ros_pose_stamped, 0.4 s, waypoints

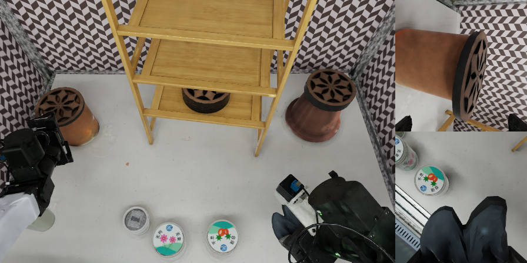R 120 -189 264, 31 28 -91, 66 -75 0, 73. L 396 378 169, 89 16 -42, 41 8 91, 95. Camera 2 -8 830, 51 1 -86, 1 -100 -1
right_pose: {position: {x: 0.1200, y: -0.1895, z: 0.2637}, orientation: {x: -0.913, y: -0.348, z: -0.201, w: 0.076}}
right_gripper: {position: 0.0735}
left_pose: {position: {x: 0.3960, y: 0.3779, z: 0.1693}, orientation: {x: 0.539, y: 0.647, z: 0.412, w: 0.347}}
left_gripper: {position: 0.0946}

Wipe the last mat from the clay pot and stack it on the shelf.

right_pose: {position: {x: 0.1200, y: -0.1895, z: 0.2637}, orientation: {x: -0.913, y: -0.347, z: -0.200, w: 0.076}}
right_gripper: {position: 0.0321}
left_pose: {position: {x: 0.4113, y: 0.3814, z: 0.2014}, orientation: {x: 0.456, y: 0.545, z: 0.540, w: 0.451}}
left_gripper: {position: 0.0942}
